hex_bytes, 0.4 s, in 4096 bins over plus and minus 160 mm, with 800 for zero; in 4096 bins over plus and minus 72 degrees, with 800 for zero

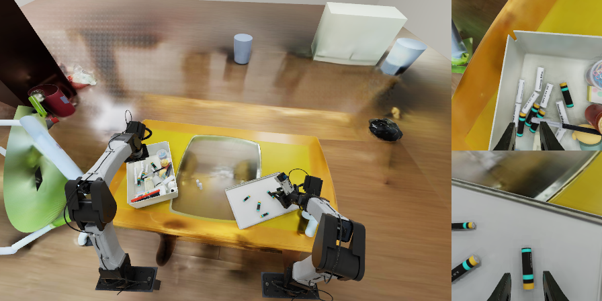R 259 826 402, -50 67 55, 76 3 64, 32. L -408 742 532, -37 87 34, 87 18 47, 25. Camera 887, 2 79 62, 100 -2 0

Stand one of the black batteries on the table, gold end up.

79D8038657FF804800A9B800800800800800800BDB
